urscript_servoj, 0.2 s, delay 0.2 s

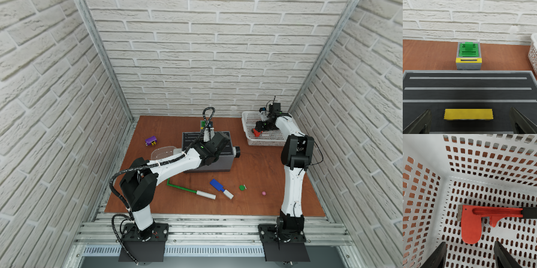R joints -4 138 122 -44 -8 -13, 587 -330 88, 50 9 -86, 18 -98 0, 56. L joints -51 100 78 -22 -44 -34, 379 28 222, 87 4 -49, 5 -100 2, 89. Camera -140 71 865, 65 -1 -76, 0 -100 2
servoj([-0.0754, 2.4050, 2.1297, -0.7756, -0.1321, -0.2261]) # right
rq_move(106) # right
servoj([-0.8849, 1.7399, 1.3615, -0.3769, -0.7675, -0.5982]) # left
rq_move(17) # left

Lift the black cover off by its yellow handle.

rq_move(105) # right
servoj([-0.8606, 1.7565, 1.3264, -0.3242, -0.7216, -0.5687]) # left
rq_move(16) # left
